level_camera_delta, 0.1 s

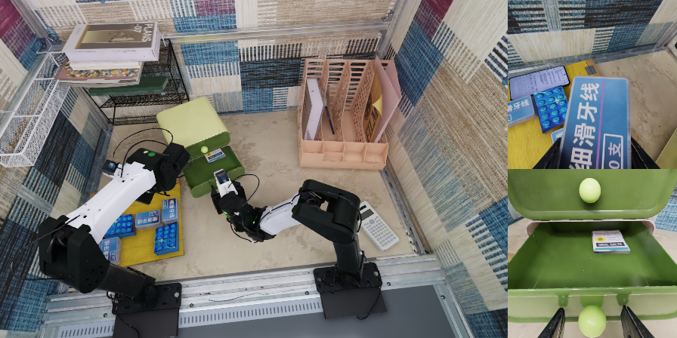R -129 783 452, -45 27 85, 88 0 47, 50. L -377 688 397, -75 60 26, 23 -13 96, 55. Camera 901, -2 84 55, 100 2 0

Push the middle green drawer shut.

R478502533500497498501 L467524506492487495459
